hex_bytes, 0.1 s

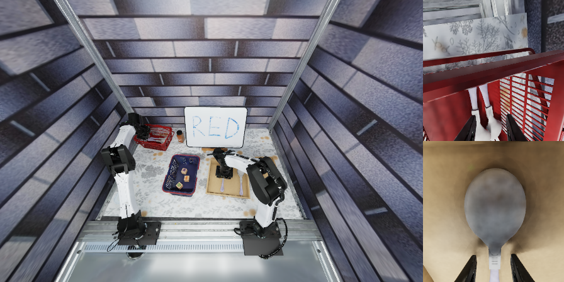R 77 777 330, -1 100 0, 99 1 -14, 40. L -486 714 648, -1 86 51, 21 -50 84, 35. Camera 799, 0 77 63, 100 0 0

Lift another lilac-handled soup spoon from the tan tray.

7FB80480380080080094A8008008008008008009F4
